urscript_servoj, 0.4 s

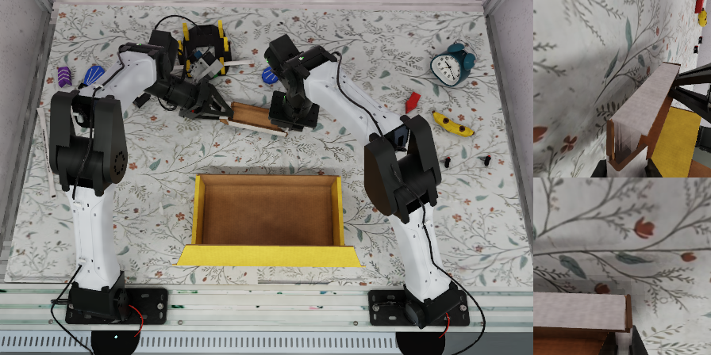R joints 31 136 115 -65 -7 41, 395 -42 26, 1 12 -99, -17 -98 -12, 8. L joints -9 138 103 -57 56 5, 420 100 42, -13 -82 -56, -15 -54 83, 21. Camera -6 11 867, 31 -1 -95, 1 -100 1
servoj([0.5446, 2.3713, 1.9999, -1.1385, -0.1160, 0.7213]) # right
rq_move(232) # right
servoj([-0.1502, 2.4138, 1.8012, -0.9945, 0.9833, 0.0838]) # left
rq_move(196) # left

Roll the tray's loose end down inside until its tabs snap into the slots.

servoj([0.5334, 2.3748, 1.9958, -1.2394, -0.0657, 0.7419]) # right
rq_move(252) # right
servoj([-0.1021, 2.3914, 1.8309, -0.9894, 0.9922, 0.0465]) # left
rq_move(216) # left
